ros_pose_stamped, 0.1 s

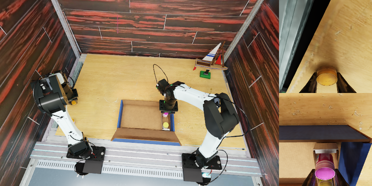R 255 -123 59, -1 1 -100, 0 -100 -1, 32. L 304 473 14, -2 -2 -100, 47 -88 1, 32. Camera -159 16 883, 55 3 -84, 7 -100 1
right_pose: {position: {x: 0.2546, y: -0.1231, z: 0.0587}, orientation: {x: -1.000, y: -0.002, z: 0.003, w: 0.003}}
right_gripper: {position: 0.0315}
left_pose: {position: {x: 0.3036, y: 0.4729, z: 0.0142}, orientation: {x: 0.970, y: 0.243, z: -0.012, w: 0.006}}
left_gripper: {position: 0.0315}

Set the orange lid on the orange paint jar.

right_pose: {position: {x: 0.2596, y: -0.1231, z: 0.0512}, orientation: {x: -1.000, y: 0.001, z: 0.004, w: -0.002}}
right_gripper: {position: 0.0190}
left_pose: {position: {x: 0.3026, y: 0.4720, z: 0.0124}, orientation: {x: 0.970, y: 0.244, z: -0.012, w: 0.006}}
left_gripper: {position: 0.0188}
